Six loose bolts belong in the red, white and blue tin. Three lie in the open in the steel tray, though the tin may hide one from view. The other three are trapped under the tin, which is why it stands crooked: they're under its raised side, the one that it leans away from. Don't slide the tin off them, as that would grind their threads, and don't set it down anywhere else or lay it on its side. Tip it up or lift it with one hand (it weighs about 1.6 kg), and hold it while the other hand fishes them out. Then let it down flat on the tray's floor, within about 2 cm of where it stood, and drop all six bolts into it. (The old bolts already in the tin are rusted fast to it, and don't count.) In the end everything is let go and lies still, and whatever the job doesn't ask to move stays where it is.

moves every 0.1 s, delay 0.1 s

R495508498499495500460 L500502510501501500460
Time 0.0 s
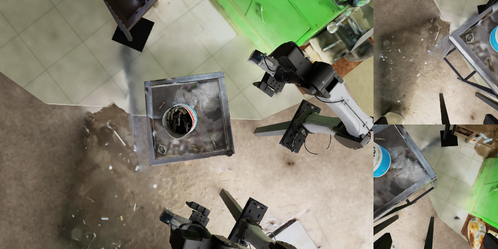C587 R565782308457587522546500589095 L499783191457588523551502586095

R491516495499490500460 L500505519501503499460
R485525492498485500460 L500508532502504498467
R481527491499481501467 L499511538502504498486
R480521492500481503477 L497512537503503498493
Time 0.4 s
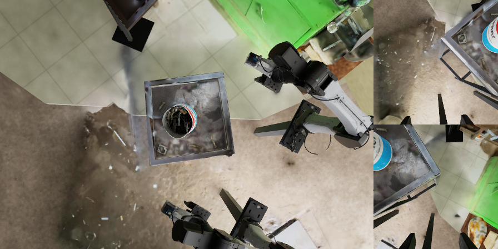C587 R564789306458589516539501592038 L500784198460588526556501583046

R478520491501480505493 L496512537503502498500
R477520491501480506500 L495510539504502499500
R477522491500480506500 L495510540503502499500
R476522490500479506500 L496511542504503499500
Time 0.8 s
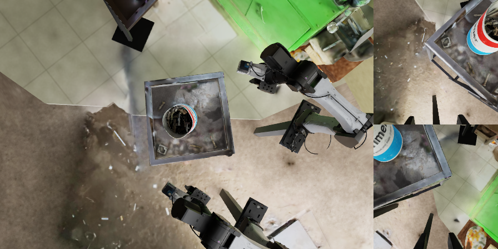C587 R560798304456589508523503597024 L500788211465588531562497579043

R475522490500479507500 L495511543504503499500
R476524490500479506500 L495510542504502500500
R476525490499479507500 L495510543504503500500
R476525490500479508500 L495509544504503500500
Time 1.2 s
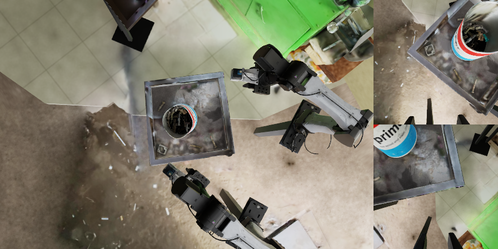C587 R555805302452588499505504600024 L501792225469588536567494574043

R476524490500479508500 L495508543504503500500
R476524489500479508500 L494506545505503500500
R475524489500479509500 L494502547506504501500
R477524488499480509500 L494499547507504502500
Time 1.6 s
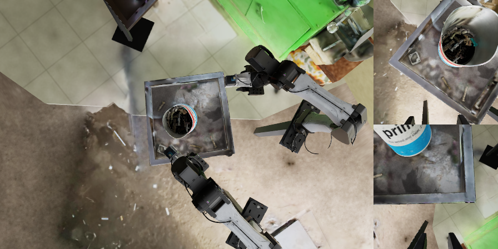C587 R549814300450586489487505599024 L501798238473589538571491570043

R478525488499480510500 L495499547507505502500
R477524488499480511500 L496500548507505501500
R478524487499480511500 L496500548507505501500
R480519488500483510500 L497501549508505501500
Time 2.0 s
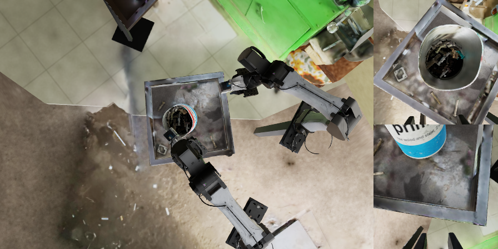C587 R544823298447582480470504595024 L501800252475587543575489565043

R483515489500485509500 L498502549508506500500
R486511491499487509500 L498501548508506500500
R490507492499491507500 L497498535506504500500
R494505493498494504500 L498499531506503500500
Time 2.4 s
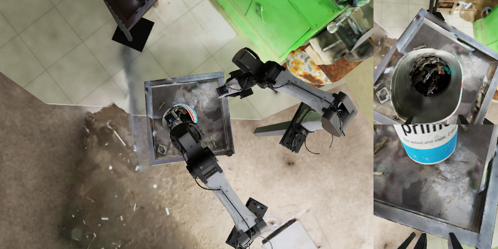C587 R540828296445579474458500591024 L501803266479585548579486559043

R496502493498496503500 L498500527505503500500
R497501493497496502500 L498501528505503501500
R498502493497497501500 L499503527505503500500
R499502493497497501500 L499503523504502500500
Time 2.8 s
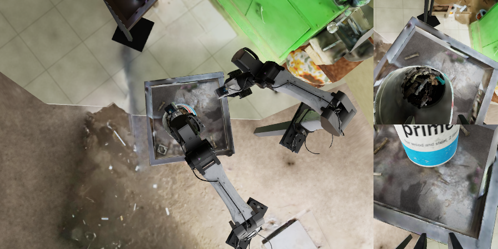C587 R539828296443578474456498590024 L501805273480584551581485556043

R499502493497498501500 L499500520504502500500
R499502493497498501500 L498499516504501501500
R499502493497498500500 L498500513504501500500
R500502493497498500500 L499503512504501500500
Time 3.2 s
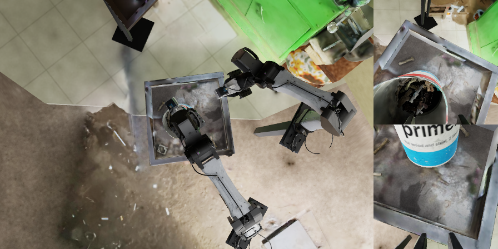C587 R539828296443578474456498590024 L501807277481583552582484555043

R500502493497498500500 L499506511503501500500
R500502493497498500500 L499510510
R500502493497498500500 L500510508
R500502493497498500500 L500509507
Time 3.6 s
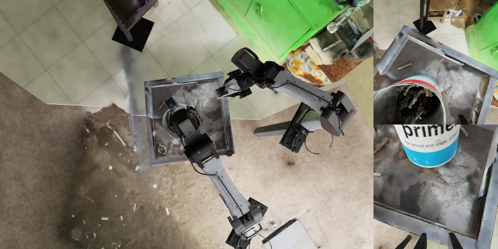C587 R539828296443578474455498590024 L500807278480581555583484554043

R500502494497498500500 L501508505
R501503495497498500500 L501507504
R501503497 L501507504
R501503497 L501506504
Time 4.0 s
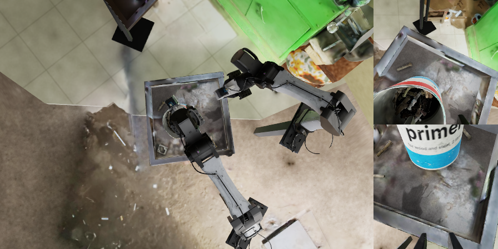C587 R539828295443577471454499589024 L500807279480581555583484554043

R502502498 L501506504
R502502499 L501506504
R502502499 L501506504
R502503499 L501506504
R502502499 L501506504
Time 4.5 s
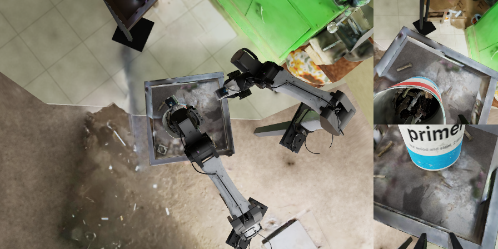C587 R538828295443577471454499589024 L500808279480581555583484554043

R502503499 L501505502
R502503499 L501503501
R502502499
R502502499
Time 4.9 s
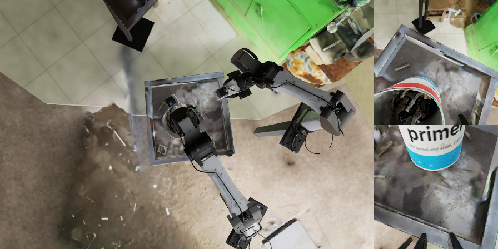C587 R538828295443577471454499589024 L501809280481582555583483553043

R502503499
R502502499
R502502499
R502503499
R502503499
R502502499
R502502499
R502502499
R502502499
R502503499
R502503499 L502509502501500500500
R502502499 L504519504502500499500
R502502499 L505527505
R502501500 L504523508504500501500
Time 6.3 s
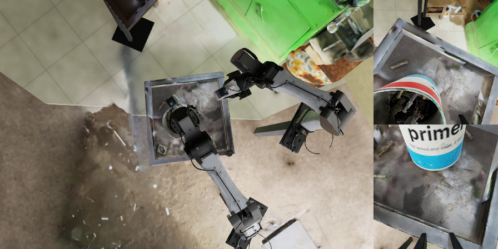C587 R538828295443576470453499588024 L502816280483583553582482554043

R502501499 L501513510506499503500
R501501499 L499507511506499503500
R501501499 L497496509506499504460
R502501500 L495490507505499504460
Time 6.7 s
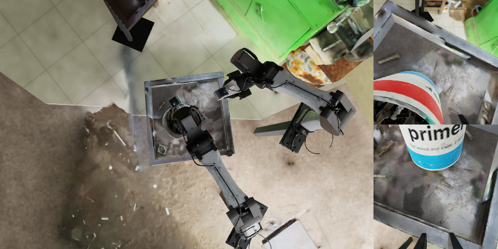C587 R538828294443576470453499588024 L504826281484583554582481553031

R502501500 L495490504503499503480
L496491502502500503492
R501501499 L496491502502500503492
L496491502502500504492
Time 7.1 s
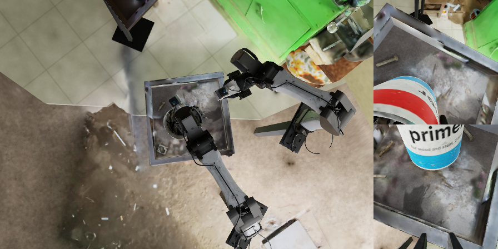C587 R539828294443576470453500588024 L504826282484582555582480554009

L493479503506500505492
L490468505510500507492
L488457506513500508492
L487445509517501510492
L486434511520501511492
L483423513524501513492
L483423513523501513492
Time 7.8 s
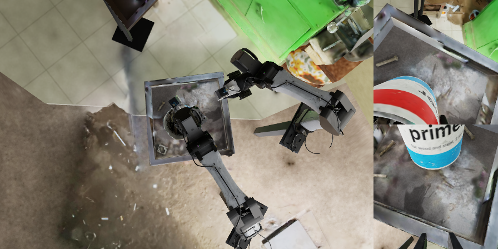C587 R539829294443577470453500588024 L504825281484581556582479554009

L484424513523501513492
L484425514522501513492
L484425514522501513492
L484425514522501513492
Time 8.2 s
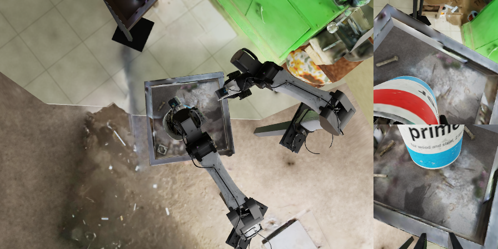C587 R539829294443577470453500588024 L504825281485581557581478554009

L484425515522501514492
L485425515522501514492
L485425515522501514492
L485426515522501514492
L485425515522501514492
L485426515522501514492
L485426515521501514492
L485426515522501514492
L485426515522501514492
L485426515521501514492
L485426515521501514492
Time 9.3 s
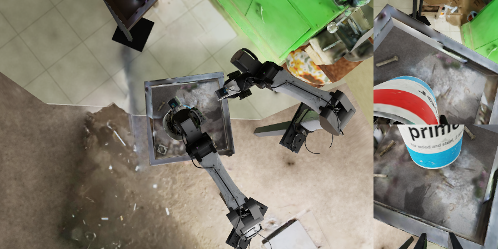C587 R539829294443577470453500588024 L504825281485581557581477553009

L484426515521501514492
L484426515521501514492
L484426515521501514492
L485425515521501514492
L485426515521501514492
L485426515521501514492
L485427515521501514492
L485427515521501514492
L485427515521501514492
L485427515521501514492
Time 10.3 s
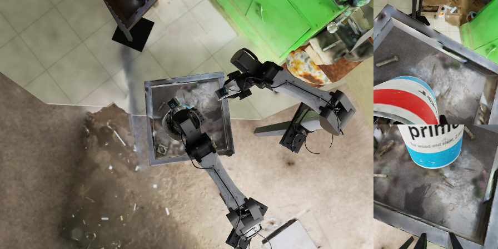C587 R539829294443577470453500588024 L504825281486581557581476553009

L486427516521501514492
L486427516521501514492
L486427516521500514492
L486427516520500514492
L486427516521500515492
L486427516520501514492
L486427516520500514492
L486427516521500514492
L486427516521501514492
L486427516521500514492
L486427516521500515492
L486427516520501515492
L486427516520501514492
L486427516521500514492
L486427516521500515492
L486427516520500515492
L486427516520501514492
L486427516521501514492
L486427516521500515492
L486427516520500515492
L486427516520501514492
L486427516521500514492
L486427516521500515492
L486427516520500515492
L486427516521501515492
L486427516521500514492
L486427516520500514492
L486427516520501515492
L486427516521500515492
L486427516521500514492
L486427516521500515492
L486427516521500515492
L486427516520500514492
L486427516520500514492
L486427516521500514492
L486427516521500515492
L486427516520501515492
L486427516520500515492
L486427516520500514492
L486427516521500514492
L486427516521500515492
L486427516521500515492
L486427516520500515492
L500500500500500500492
hold
L499498500
L499497501
L496478506506500505492
L492458511512500508492
L489443515516501512492
L486427520520501515492
L486428519520501515492
L487429519520501514492
L487429519520501514492
L487429519520501514492
L487429519520501515492
L487429519520501514492
L487430519520501514492
L487429519520501514492
L487429519520501514492
L487430519520501514492
L487430519520501514492
L487430519520501514492
L487430519520501514492
L487430519520501514492
L487430519519501514492
L487431518519501514492
L487435517518500514492
L489442514517500513492
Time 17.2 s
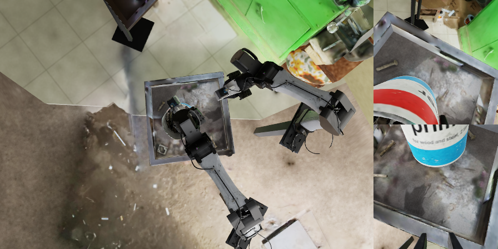C587 R539829294443577470453500588023 L503821282485579560582476552009

L489450514515500512492
L489454514514500511492
L489455514514500511492
L489455514514500511492
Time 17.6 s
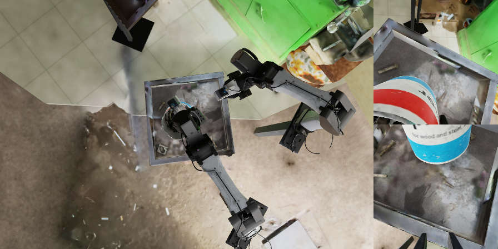C587 R539829294443577470453500588023 L503819282484578561582476552009

L489455514514500511492
L489455514514500511492
L489455514514500511492
L489456514514500511492
L489459514513500511492
L489466514512500510492
L489475514510500508492
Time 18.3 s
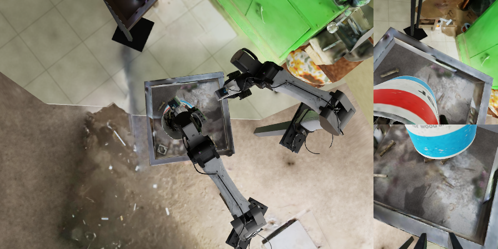C587 R539829294443577470453500588023 L503813282482574565583476551009

L490483513508500507492
L491486512507500506492
L491486512507500506492
L491486512507500506492
R495502497499505496512 L488486503505500506492
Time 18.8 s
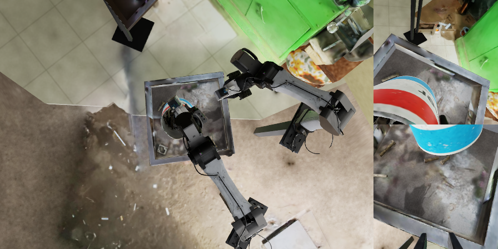C587 R539829294443577470453500588023 L503811283481573566583476550009

R490504494497510491512 L486486494503500505492
R486506492497514488507 L481485480500500505492
R483505495497517487500 L478484468497500504492
R486502500499517489500 L481485468496500504492
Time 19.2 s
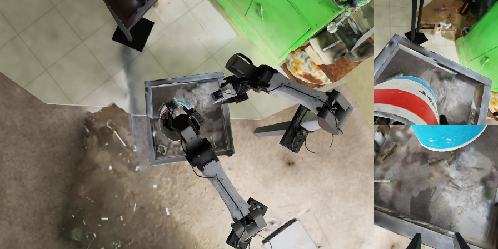C587 R536831290448580469458508591035 L500810280481573566583476550009

R486500502500518489500 L483487465494501503492
R487501501500519489500 L486490464493502503492
R487501501500518489500 L490494468493503502492
R487502500500518489500 L491498465492504500492
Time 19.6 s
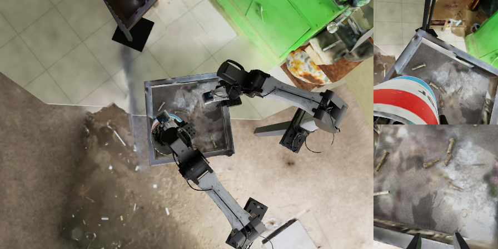C587 R532832288453584474472514595035 L493806268477577560582482554009

R487502501500519489500 L491501462491504499492
R488502500500518490500 L492503465491504499492
R487502499501520489500 L492505461490503499492
R486502498501522488500 L492506459489503498492
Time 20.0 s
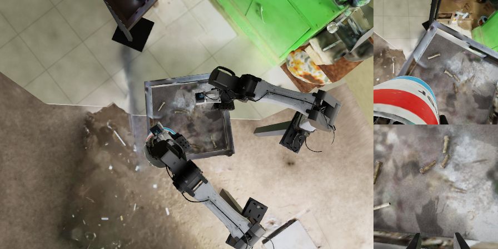C587 R528834285459589478487518597035 L488804256477580555582486555009

R488501500502518490500 L496507468491503498492
R487501500502520490500 L499509473491503497492
R487502500502523489500 L502511478491504497492
R483502497503525488500 L504511485493503496492
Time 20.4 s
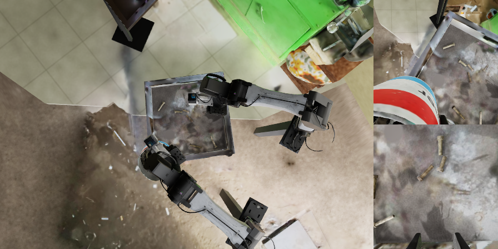C587 R524835283466592483505520598035 L484803246476583550582490557009

R483503495503526487500 L506512492494503496492
R485503496504527487500 L506513495495503496492
R486502497504528487500 L506513496496502496492
R487502497505529488500 L505513496496502496492
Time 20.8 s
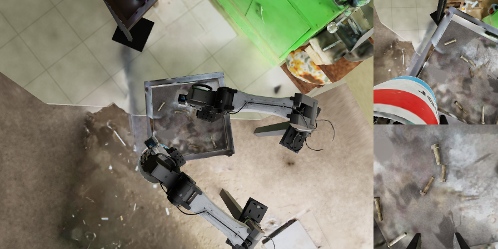C587 R517836278474596489527518595035 L484803244477584549583491555009

R487501497506529488500 L505513496496501496492
R488504497507529488500 L505513496496501496492
R489506497508529488500 L505513496496501496492
R493513500508525489500 L505513496496501496492
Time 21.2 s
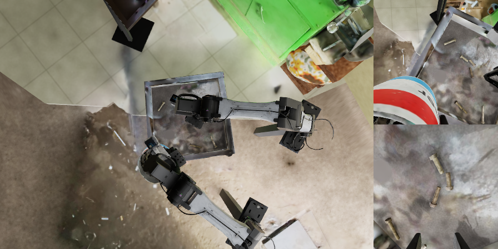C587 R510837274483598496551513585035 L484803244477584549583491555009

R497517502507521491500 L505513496496501496492
R500517505507517493500 L505513496496501496492
R498513506507514495500 L504512497496501496492
R496507506506510498500 L503511498497501497492
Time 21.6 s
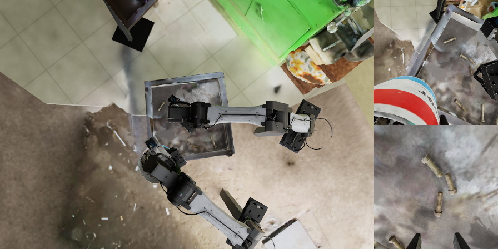C587 R508843272492600500566505575035 L485803244478585548583491555009

R496505506506507499500 L502510499498500497492
R498505506506505500500 L500509500
R497507507506503500500 L500509500
R497509506505502500500 L500509500
